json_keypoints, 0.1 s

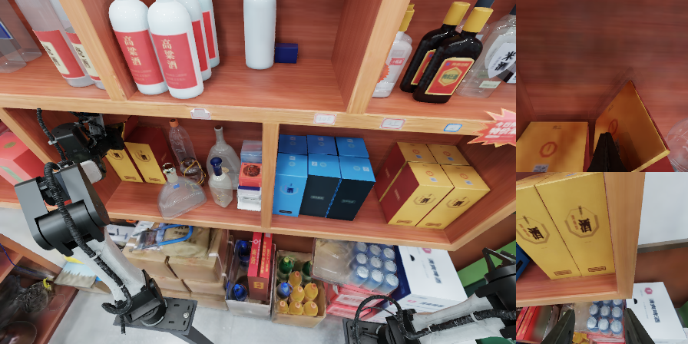R 203 -589 150, 95 4 -32, -1 -99 -16, 45. L 473 547 284, 100 -5 -5, -4 -100 3, 0. Camera -107 12 734, 68 7 -73, 11 -99 0
{"right": {"points": [89.4, -593.9, 189.3, 203.3, -557.2, 155.6, 202.5, -621.2, 145.3]}, "left": {"points": [353.8, 552.7, 290.0, 473.0, 537.2, 284.1, 473.9, 557.2, 283.6]}}

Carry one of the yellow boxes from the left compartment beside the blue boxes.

{"right": {"points": [89.5, -594.1, 189.4, 203.4, -557.3, 155.7, 202.5, -621.6, 145.4]}, "left": {"points": [360.6, 526.1, 276.0, 480.0, 511.6, 270.4, 480.8, 531.5, 270.1]}}
